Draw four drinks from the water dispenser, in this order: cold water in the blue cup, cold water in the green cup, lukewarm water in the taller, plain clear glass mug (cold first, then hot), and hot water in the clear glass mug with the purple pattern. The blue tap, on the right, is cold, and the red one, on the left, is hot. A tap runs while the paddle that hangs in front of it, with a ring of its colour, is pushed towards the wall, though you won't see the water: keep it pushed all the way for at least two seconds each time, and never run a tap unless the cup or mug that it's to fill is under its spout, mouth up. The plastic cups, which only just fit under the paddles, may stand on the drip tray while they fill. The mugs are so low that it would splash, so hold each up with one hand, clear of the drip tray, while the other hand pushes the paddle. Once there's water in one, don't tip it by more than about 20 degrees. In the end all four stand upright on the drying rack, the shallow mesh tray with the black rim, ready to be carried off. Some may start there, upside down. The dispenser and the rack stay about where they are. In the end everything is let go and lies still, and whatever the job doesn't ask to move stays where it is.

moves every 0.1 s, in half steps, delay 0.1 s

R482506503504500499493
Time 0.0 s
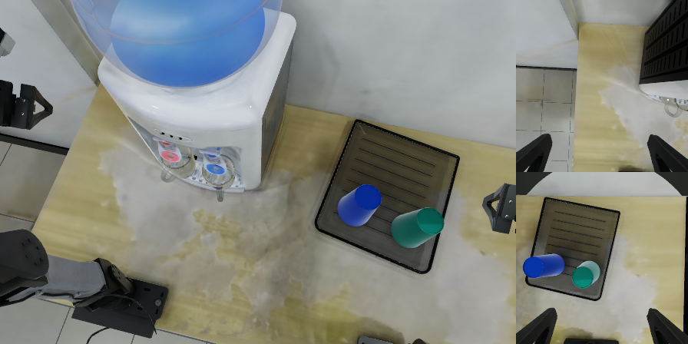C570 R607633280507593537598501479092 L399633329512588545598497479092

R466512505508500498493
R441518506514500498500
R427512508524502495500
R434504510527506494500
R438502516529510494500
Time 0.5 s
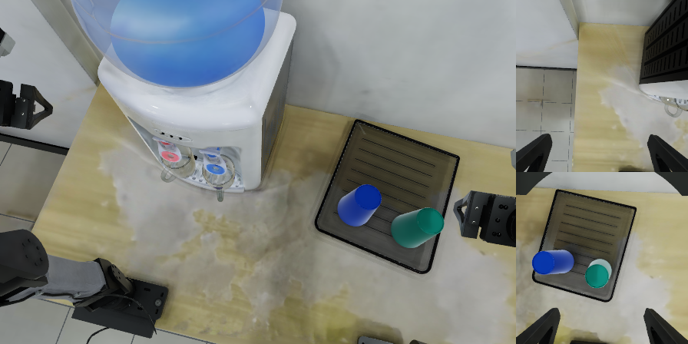C570 R596639280504592539599502484086 L399633329512588545598497479092

R440504523530514496500
R434510523530514496500
R458500520526514497500
R460496522529516498500
R455496523530516498500
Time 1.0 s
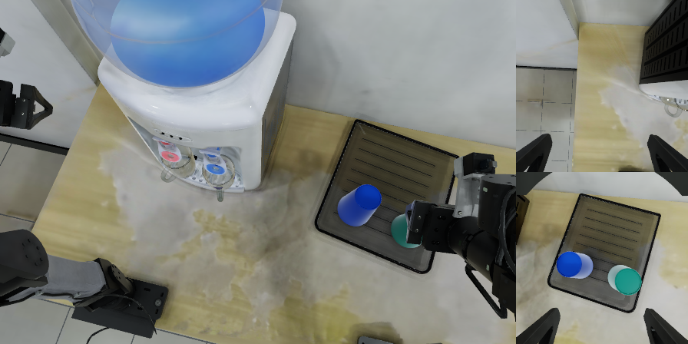C570 R581645282506587549599501485086 L399633329512588545598497479092

R435506520530514498500
R455498517527514499500
R460494520529518500500
R454494521532518501500
R435504520533514499500
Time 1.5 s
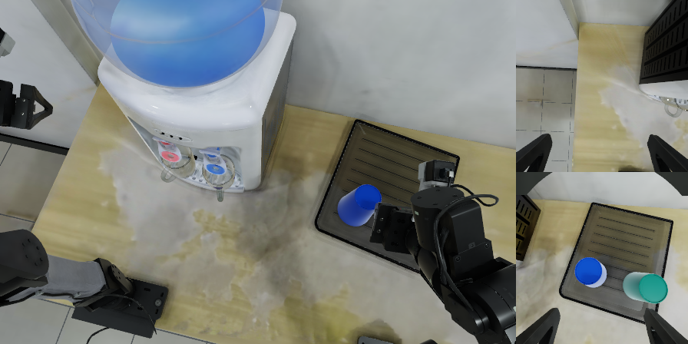C570 R566650284508581558599500486086 L399633329512588545598497479092

R455500519527514501500
R458500522527516501500
R451504524527516501500
R431512522529514500500
R449508519525512499500
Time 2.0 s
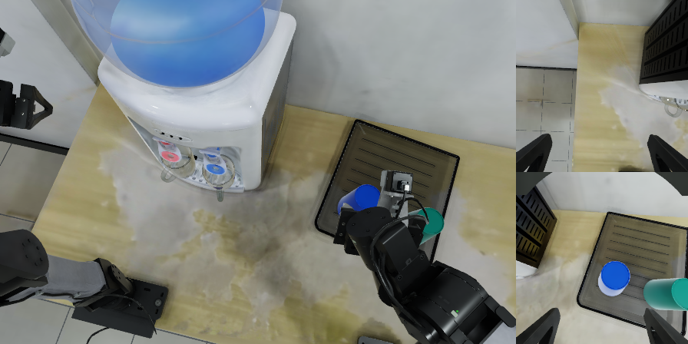C570 R552655285509574567599500487086 L399633329512588545598497479092

R454504519527514501500
R450500521530514502500
R430510518529512500500
R451506516525512499500
R453504517525512501500
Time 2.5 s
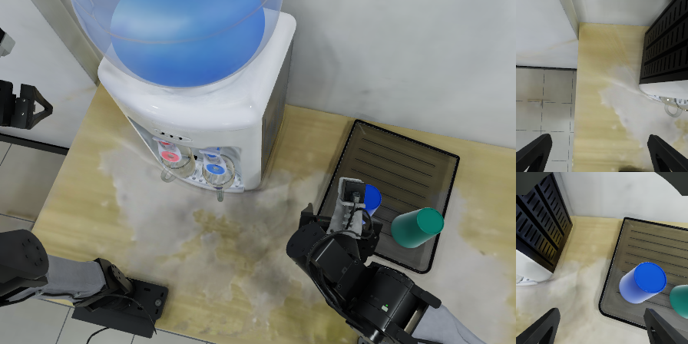C570 R540660287510568573599500486086 L399633329512588545598497479092

R449502517530512502500
R430510516529510500500
R448506513525510499500
R448498515525510501500
R438486517530510504500
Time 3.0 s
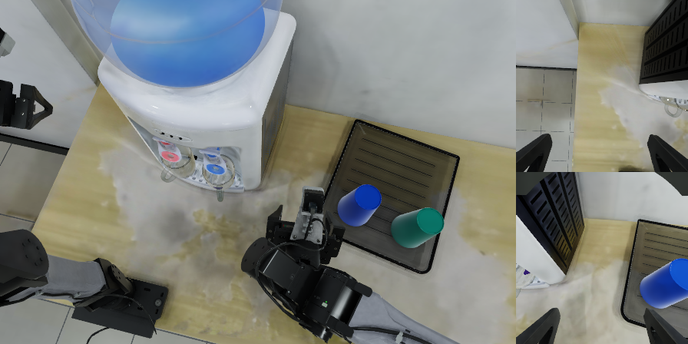C570 R528667288513560579599499485086 L399633329512588545598497479092

R419492517532508503500
R438488516528508504500
R442488514528508504500
R436484516530510504500
R417492515532508503500
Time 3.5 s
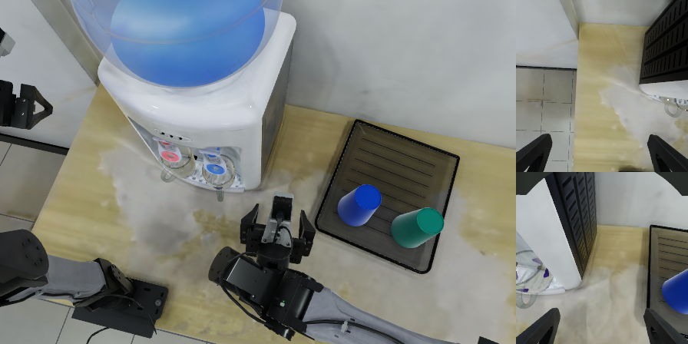C570 R516671290514551585599499484086 L399633329512588545598497479092

R439492511526506503500
R443492510525506501500
R437488512528508503500
R418496511531508500500
R439496505525506499500
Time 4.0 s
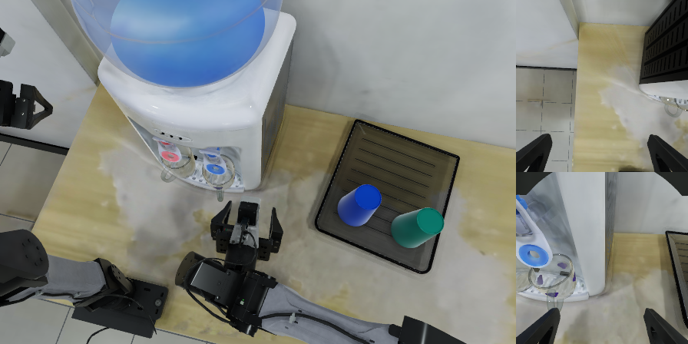C570 R501674292514542590599501484086 L399633329512588545598497479092

R443496504524506497500
R438494507527506499500
R429496508528506496500
R433504506525506493500
R446502507523506493500
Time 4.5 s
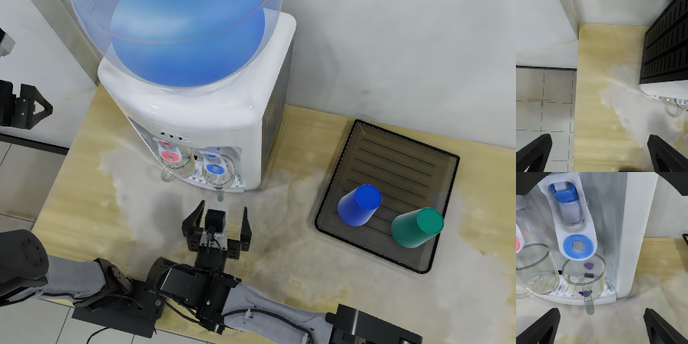C570 R486680294514530594599503484086 L399633329512588545598497479092

R453494509521506494500
R468490505517506495500
R480492510511506495500
R489492513509506495500
R493498519507506496500
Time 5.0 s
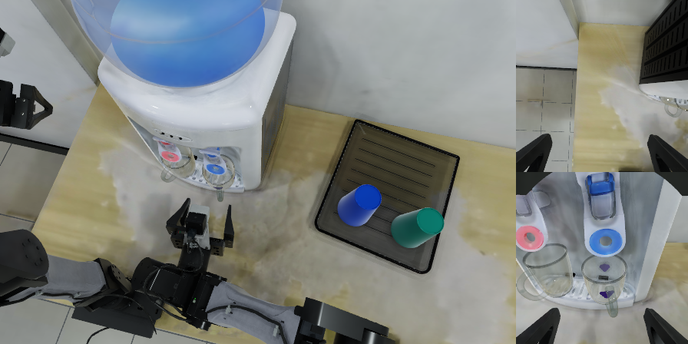C570 R480681296515524596599504484086 L399633329512588545598497479092

R497502519505506495500
R499504519505506495500
R502502522503506495500
R505504526503506495500
R503504524503506495500
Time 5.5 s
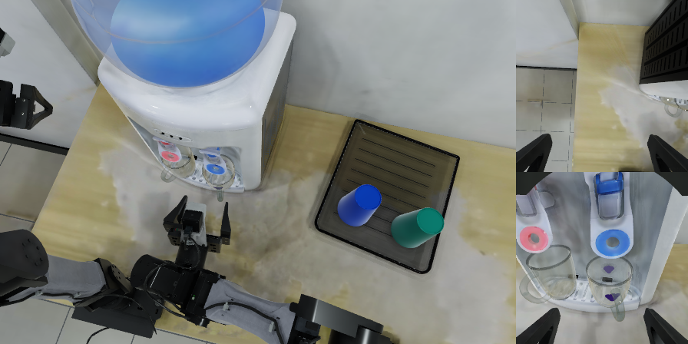C570 R479681298515523596599504484086 L399633329512588545598497479092

R501506516503504495500
R499504511
R498502509
R500504508
R502506506
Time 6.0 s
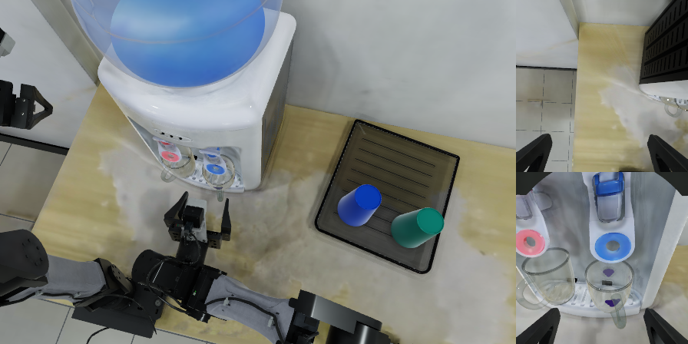C570 R479681300515523596599504483086 L399633329512588545598497479092

R502506506
R502506508501504496500
R502506506501504496500
R502506506501504496500
R502506506501504496500
R502506508501504496500
R502506506501504496500
R504506505501504496500
R505504505
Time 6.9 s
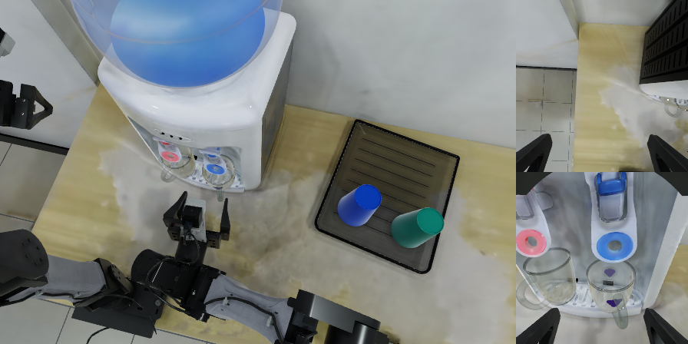C570 R479682300515522596599504483086 L399633329512588545598497479092

R505504505
R505504505
R505504505
R505504505
R505502505
R505500503
R504498501
R504500501
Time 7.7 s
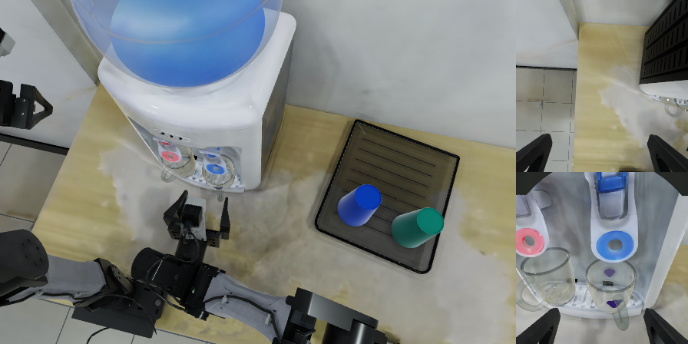C570 R479682301516522596598504483086 L399633329512588545598497479092

R504500499
R504500499
R504500499
R513508511498502494500
R521512521498502492500
R522518535498502492500
R520522542498500494500
R514526542
R507526538497494497500
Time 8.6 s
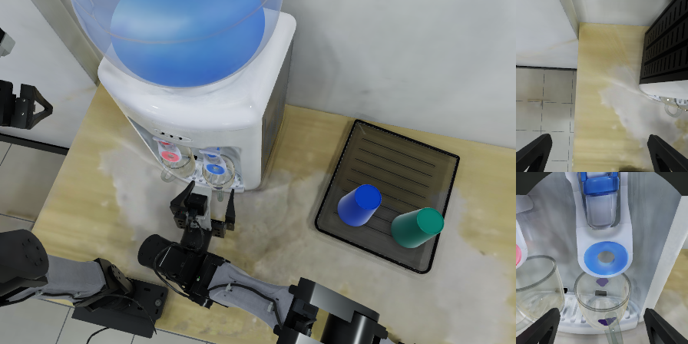C570 R483683306521521595598502478086 L399633329512588545598497479092

R500524535498492499500
R497520532496492501500
R494516523496490501500
R491512521499490502500
R488508518499490502500
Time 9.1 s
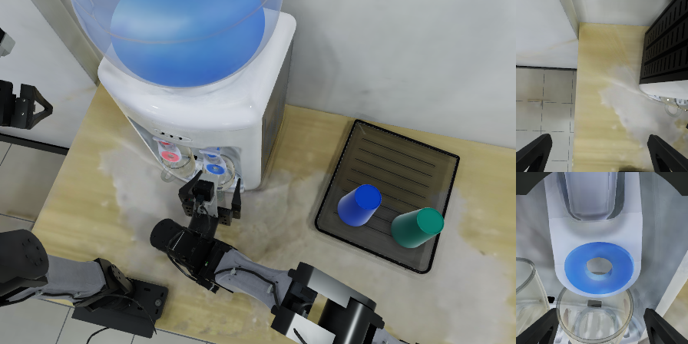C570 R485685314522522595597500477086 L399633329512588545598497479092

R488510518499490502500
R491510519499492502500
R489506513499492504500
R488504516499492504500
R486502516500492506500
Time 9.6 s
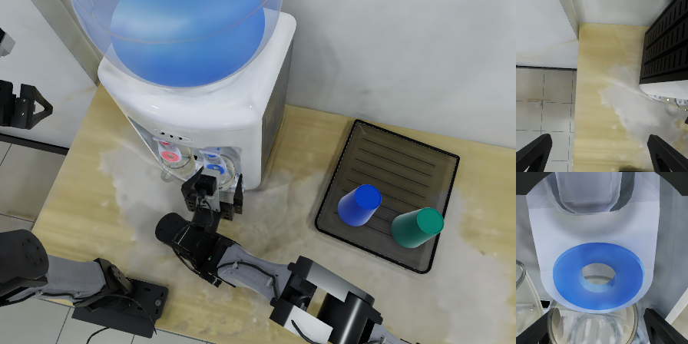C570 R486687316522522595597498478086 L399633329512588545598497479092

R485500515500492506500
R486498510500492506500
R485496506502492506500
R483496505502492506500
R485496504502492506500
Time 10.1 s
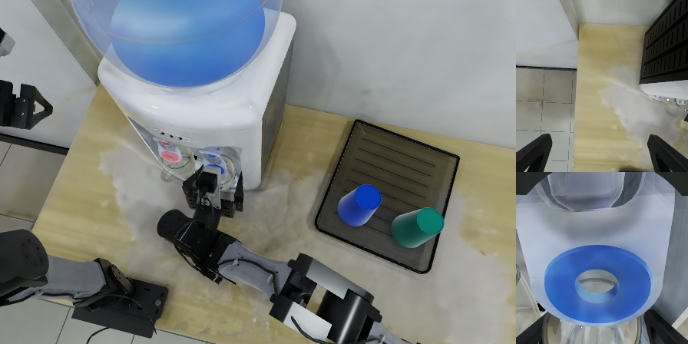C570 R486688318522522595597499478086 L399633329512588545598497479092

R485498504499492504500
R485498504499492504500
R485498504499492504500
R487498504499492504500
R487498504499492504500
R487498504499492504500
R487498504499492504500
R487498504499492504500
R488498503501494504500
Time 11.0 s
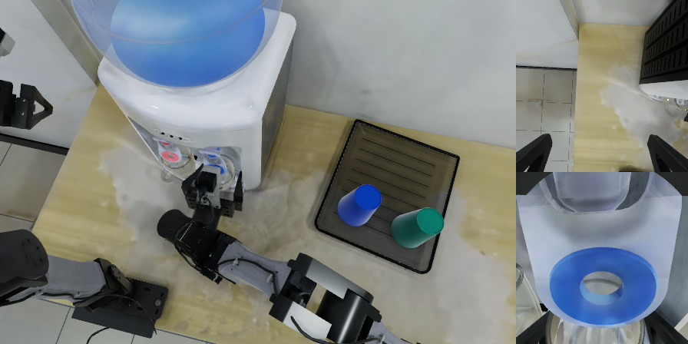C570 R486688318521523595598499479086 L399633329512588545598497479092

R492498502501496504500
R494498502
hold
hold
hold
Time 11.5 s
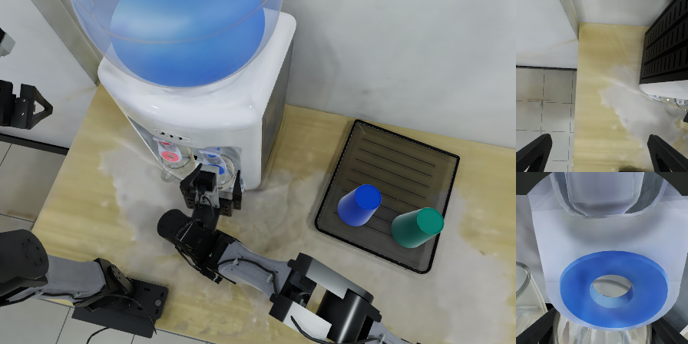C570 R485688318519523596598500481086 L399633329512588545598497479092

R498500501501498502467
R498500501501498502467
R500500500500500500481
R502500499500500500481
R501500498500500500481
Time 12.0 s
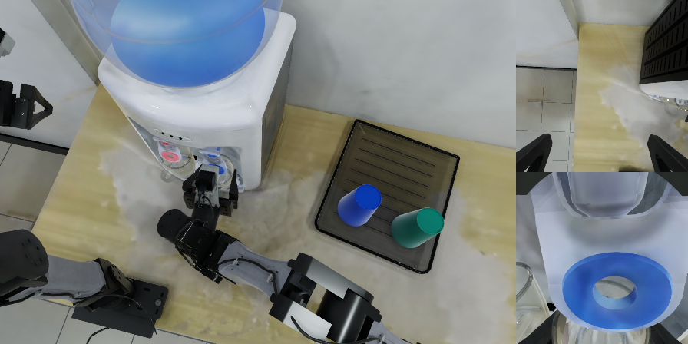C570 R484687318518523596598501481073 L399633329512588545598497479092

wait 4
R504488493
R504474486
R505470474
R506464461
R507464450
R501464439
R500464427
R504464420
R509462414502506499490
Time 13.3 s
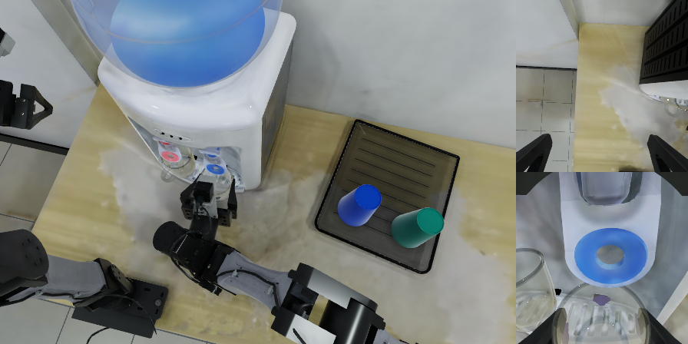C570 R483687311516524596599499483073 L399633329512588545598497479092

R513462413504508499490
R540460422504510501490
R571456434506514500490
R600446455509518504490
R609438473512520507490
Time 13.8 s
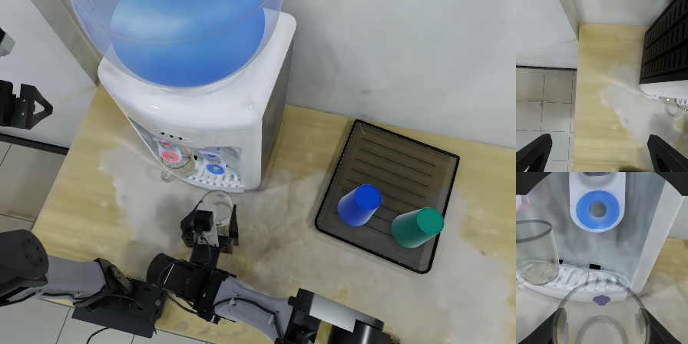C570 R486690297516528595599495484073 L399633329512588545598497479092

R611438481514518506490
R584442487514516506490
R583448499515518508490
R586450509516518512490
R600454509515518510490
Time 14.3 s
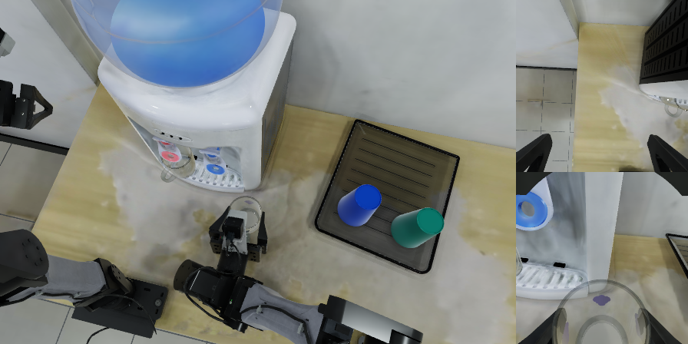C570 R502689294521528594598493480073 L399633329512588545598497479092

R592452532515520510490
R572448548515518510490
R546448545515514510490
R529464535513508511490
R512478528511506509490
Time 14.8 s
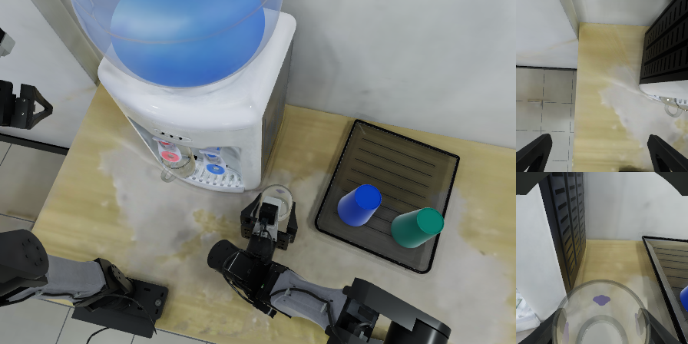C570 R518688301530526592595495470073 L399633329512588545598497479092

R506484521510504507490
R505500511507504504490
R505512505505502503490
R504510501
R506510498
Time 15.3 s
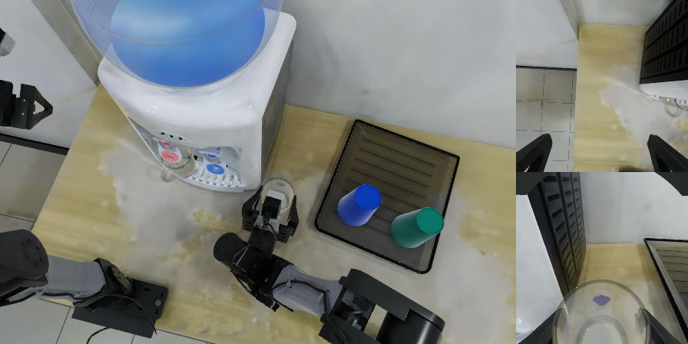C570 R518690304530524592595499470073 L399633329512588545598497479092

R508510498
R510512497
R510508497
R510506497
R510506497
